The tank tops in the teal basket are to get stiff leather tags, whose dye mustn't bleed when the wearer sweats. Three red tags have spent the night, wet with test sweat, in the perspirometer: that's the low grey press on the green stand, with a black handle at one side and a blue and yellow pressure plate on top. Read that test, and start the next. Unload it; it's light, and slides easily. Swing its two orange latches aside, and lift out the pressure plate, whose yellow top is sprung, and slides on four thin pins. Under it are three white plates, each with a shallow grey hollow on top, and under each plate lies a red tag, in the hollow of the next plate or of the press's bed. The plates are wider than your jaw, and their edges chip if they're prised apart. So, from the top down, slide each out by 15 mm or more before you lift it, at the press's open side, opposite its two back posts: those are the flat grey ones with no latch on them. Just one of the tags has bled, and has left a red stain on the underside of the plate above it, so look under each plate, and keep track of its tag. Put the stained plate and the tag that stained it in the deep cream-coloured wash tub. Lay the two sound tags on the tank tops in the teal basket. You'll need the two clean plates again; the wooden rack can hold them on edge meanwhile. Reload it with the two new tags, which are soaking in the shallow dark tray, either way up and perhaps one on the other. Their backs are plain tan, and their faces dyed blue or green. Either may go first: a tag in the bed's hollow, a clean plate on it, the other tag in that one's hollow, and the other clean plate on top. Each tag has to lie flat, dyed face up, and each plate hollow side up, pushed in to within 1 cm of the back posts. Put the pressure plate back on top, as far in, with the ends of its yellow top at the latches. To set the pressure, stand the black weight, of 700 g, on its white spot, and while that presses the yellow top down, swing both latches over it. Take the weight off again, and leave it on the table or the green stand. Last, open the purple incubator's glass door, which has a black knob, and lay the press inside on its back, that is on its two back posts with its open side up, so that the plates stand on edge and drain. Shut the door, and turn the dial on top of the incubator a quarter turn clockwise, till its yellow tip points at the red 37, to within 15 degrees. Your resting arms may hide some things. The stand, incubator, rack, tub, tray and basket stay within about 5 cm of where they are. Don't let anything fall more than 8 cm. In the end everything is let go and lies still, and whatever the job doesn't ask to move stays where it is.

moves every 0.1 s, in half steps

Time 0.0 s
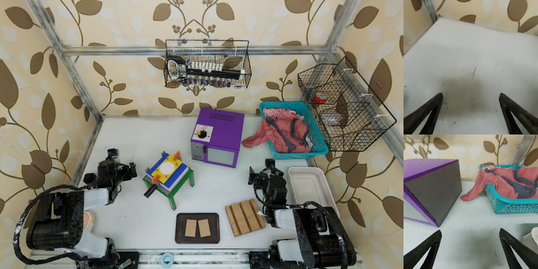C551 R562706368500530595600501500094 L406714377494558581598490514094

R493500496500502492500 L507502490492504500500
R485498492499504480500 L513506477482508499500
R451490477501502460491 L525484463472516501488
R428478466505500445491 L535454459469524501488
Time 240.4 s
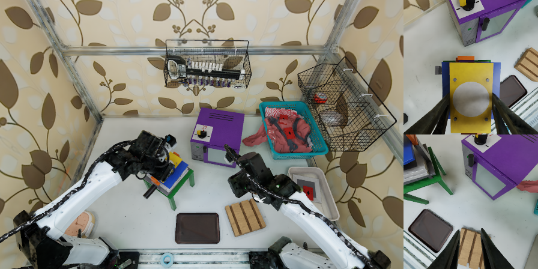C551 R525681341466578553584500554033 L464676352531586541580500441064

L490516491493498505490
L491514492493498505490
L491512492493498505490
L491510492495498506490
L493510493496498504490
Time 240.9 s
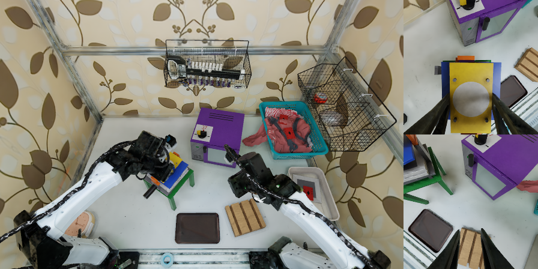C551 R525681341466578553584500554033 L464677352530586541581500441064

L493510493496498504490
L493510493496500504490
L494510495
L499504499
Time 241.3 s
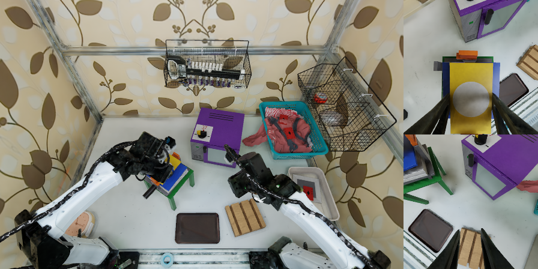C551 R525681341466578553584500554033 L463678351528588539581500442064

L503496503
L503496503
L503496503
L503496503
L503496503
L503496503
L503496503
L503496503
L503496503
L500502500497502503490
L499506499492502506490
L499508501488502508490
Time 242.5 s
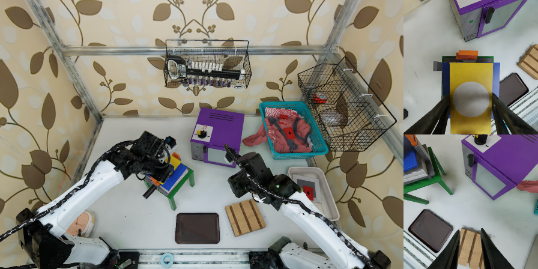C551 R525681341466578553584500554033 L463679351527589537582500442064

L496512502486502509490
L499508504489502509490
L503498511493502505490
L509480511
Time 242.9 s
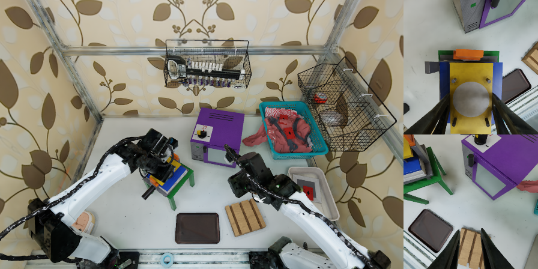C551 R525681341466578553584500554033 L462682351520593529582500443064

L507480510506504497490
L507484510507504495490
L507486510507504495490
L507486510507504495490
L507486510507504495490
L507486510507502495490
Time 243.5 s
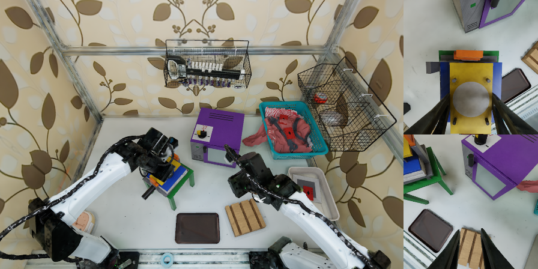C551 R525681341466578553584500554033 L462682351520594529582500442064

L507486510507502495490
L507486510505502494490
L507486510505502494490
L507486510505500494490
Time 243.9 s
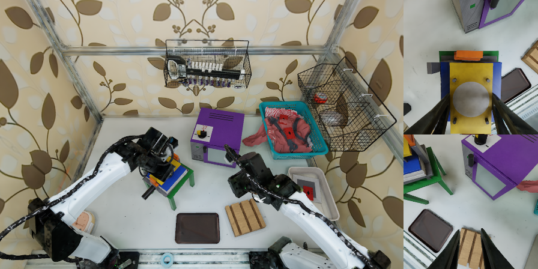C551 R525681341466578553584500554033 L462682351521593529581500442064

L507490507
L506494505
L506496505
L506496505
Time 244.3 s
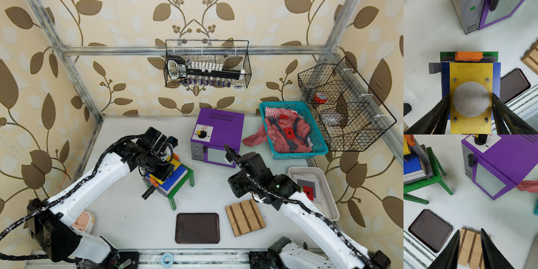C551 R525681341466578553584500554033 L462681351521593530581500442064

L506496505
L504496504
L503498503
L503498503
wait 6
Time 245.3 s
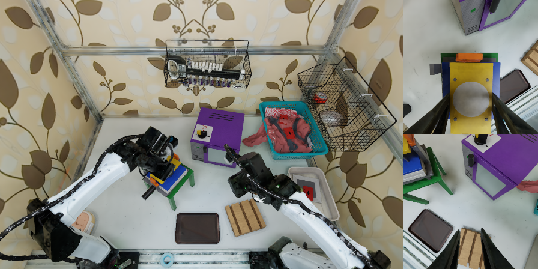C551 R525681341466578553584500554033 L462681352522593530581500442064

L501498501500500500521
L501498501500500500521
L501498501500500500515
hold
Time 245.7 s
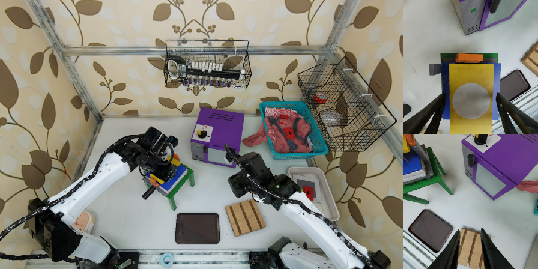C551 R525681341466578553584500554033 L462681352522593530582500442084

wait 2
L497484494499502501500
L492474488496502504500
L473448488494494503500
L454432491493488502500
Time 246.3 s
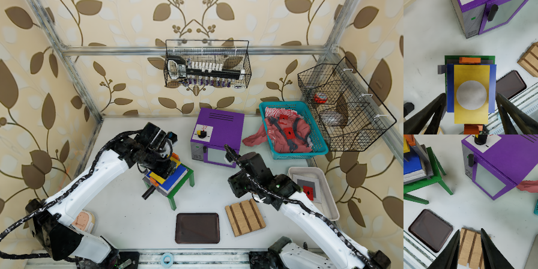C551 R525681341466578553584500554033 L462674353522592532582500443084

L411448508496472496494
L379472522497460492494
L355502519497454492491
L352510514501454490494
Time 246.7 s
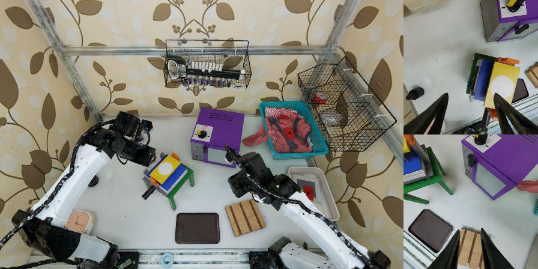C551 R525681341466578553584500554033 L441669359516591538594497466074

L357524508504456493492
L362532515508456494495
L368546517510458498493
L369554519510460501495
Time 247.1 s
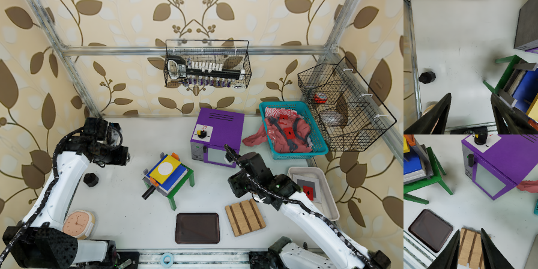C551 R525681341466578553584500554033 L416675361506591542600496495065

L372562516510462504492
L372564516512462505495
L370566514512460508495
L369566516512460511500
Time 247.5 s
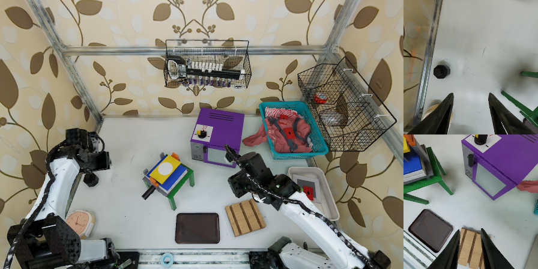C551 R525681341466578553584500554033 L394687361494590543598497520057

L372570516510460509500
L373576514507460510500
L391568506505464507500
L408558503503470506500
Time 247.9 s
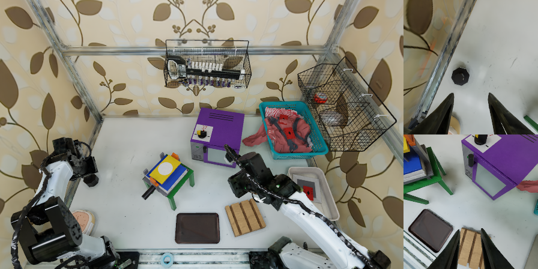C551 R525681341466578553584500554033 L375699362483589541591499541056

L440540497502480504500
L463534490499486501500
L484524491497492500500
L493518490
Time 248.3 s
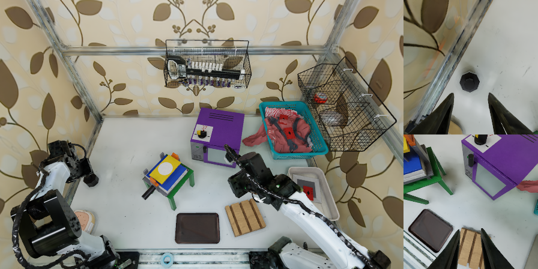C551 R525681341466578553584500554033 L369702362479589541588499547056

L498514490
L498514490
L498514490
L498514490
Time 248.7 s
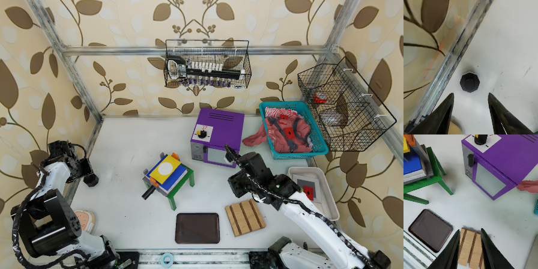C551 R525681341466578553584500554033 L369703362479589540588499548056

L500512489
L500508492
L500504497
hold
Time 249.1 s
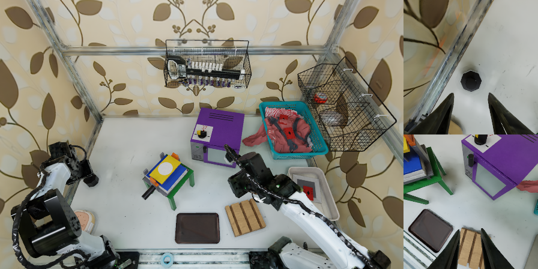C551 R525681341466578553584500554033 L369704361479590539588500548056

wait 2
L502502504501512501500
L503506508501522501500
L503514514504538501500
L505522518504552501500
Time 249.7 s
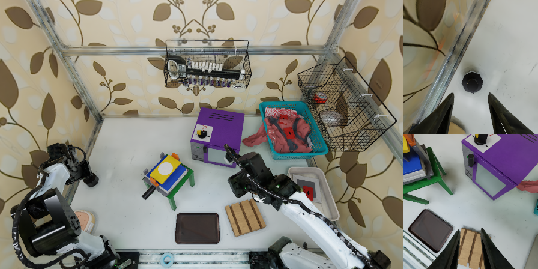C551 R525681341466578553584500554033 L367706361481589541591501541056

L505528518504558501500
L505530521504558501500
L504536522506546500500
L501542525506534500500
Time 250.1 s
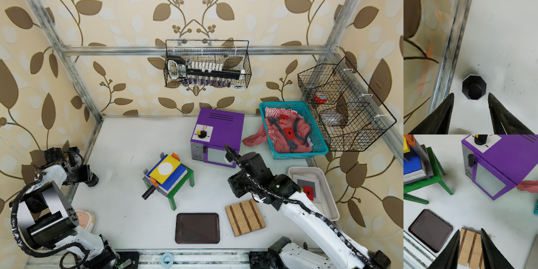C551 R525681341466578553584500554033 L366712362489590543598501522056

L506540517504522498500
L509532511503512497500
L509514508503508497500
L507502510504506498500
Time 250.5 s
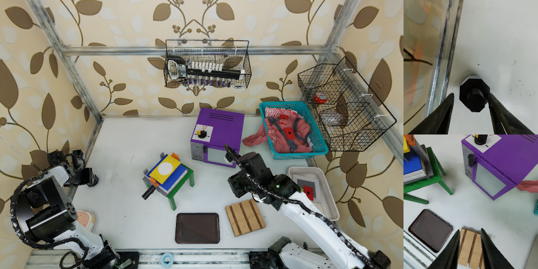C551 R525681341466578553584500554033 L366717363492590543598501518056

L507498510504508498500
L509498508503506497500
L510498507503506497500
L510498507503506497500
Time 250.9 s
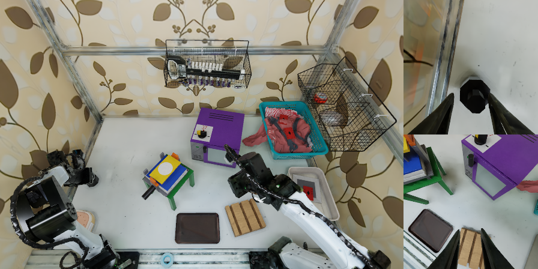C551 R525681341466578553584500554033 L366717363492590543599501517056

L509498505503506497500
L507498504503506497500
L506500503
hold
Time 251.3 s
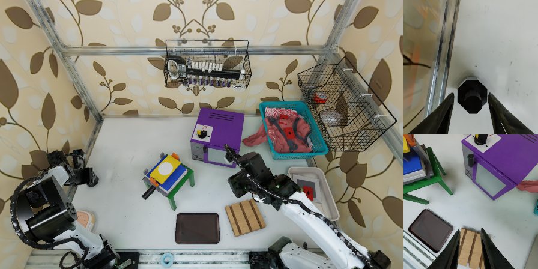C551 R525681341466578553584500554033 L367717364494589545599500515056

hold
hold
hold
L499500499500498500460
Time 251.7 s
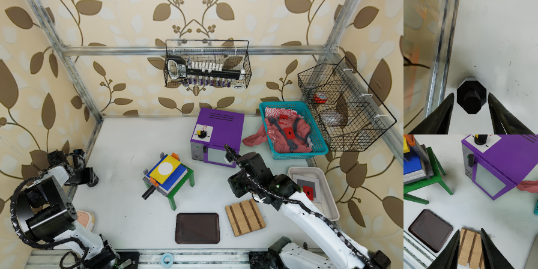C551 R525681341466578553584500554033 L367717364494589545599499514046

L499500499500498500460
L499500499500498500464
L497500497499498501476
L497500497499498501476
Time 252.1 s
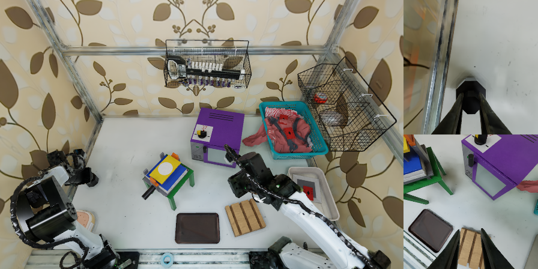C551 R525681341466578553584500554033 L367717364495589545599499514025

L499500499499498501476
L501488493496498499490
L507478487493498496490
L522450482491502495490
L536422481490504496490
L566396484493512496490
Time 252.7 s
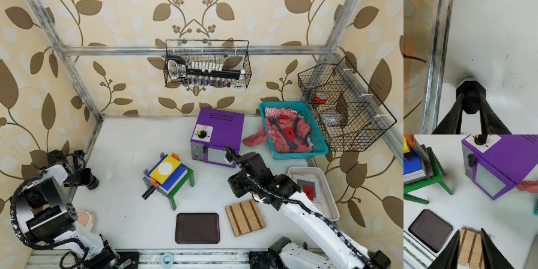C551 R525681341466578553584500554033 L371716359499593537599496514025

L588372496503520500490
L598350514513526504490
L597340524522526506490
L596342523522524506490
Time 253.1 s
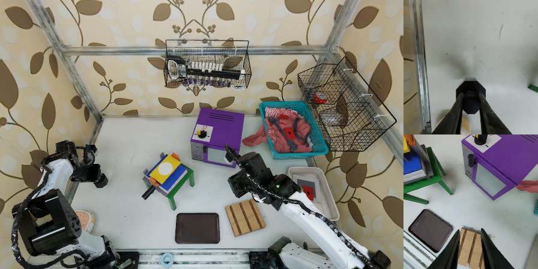C551 R525681341466578553584500554033 L387703358505594532600495499025

L597350516520522505490
L600356510519522503490
L599356507520520502490
L601356505523520502490
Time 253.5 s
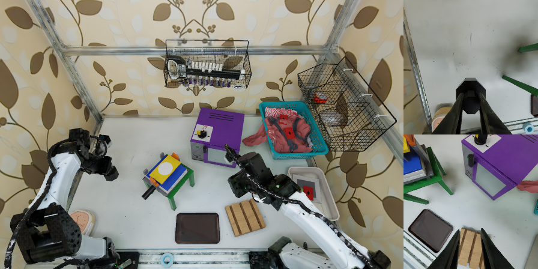C551 R525681341466578553584500554033 L404689358509594532599496485025

L601354503523520502490
L605358501524520500490
L606360497523520499490
L609372494524522498490
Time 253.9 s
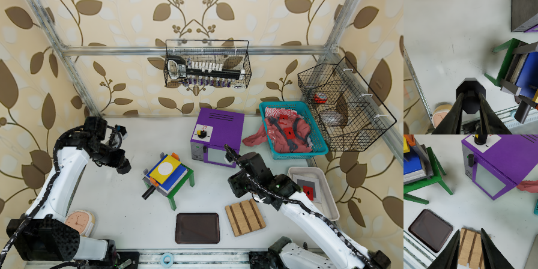C551 R525681341466578553584500554033 L422674358513594533595497470025

L613380492522522496490
L617398491520522496490
L621410492518520495490
L626420490518520495490
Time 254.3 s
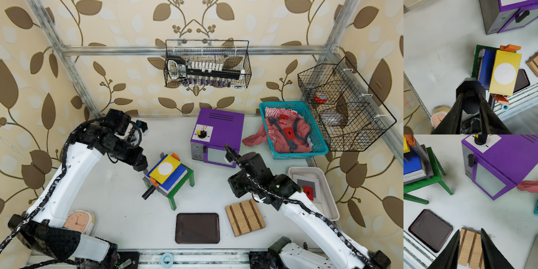C551 R525681341466578553584500554033 L442665355518593531589498454025

L627424489520520493490
L613436492522518491490
L599448498525514488490
L560462506523508486490
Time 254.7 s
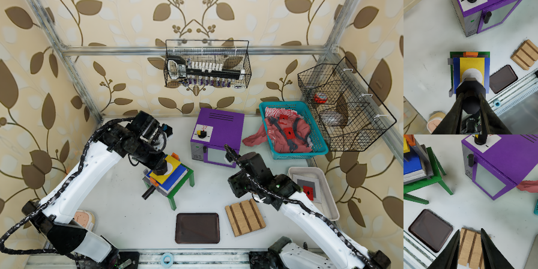C551 R525681341466578553584500554033 L461664349522594527581498441025

L532468518525502488490
L512468525522498488490
L507460520522496488490
L508446518523498486490
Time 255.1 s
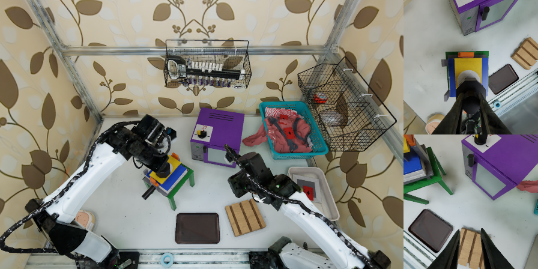C551 R525681341466578553584500554033 L462667349521594526580499440025

L509444519523498486490
L508444518523498486490
L508444518523498486490
L508444518523498486490
L509444519523498486490
L509446517523498486490
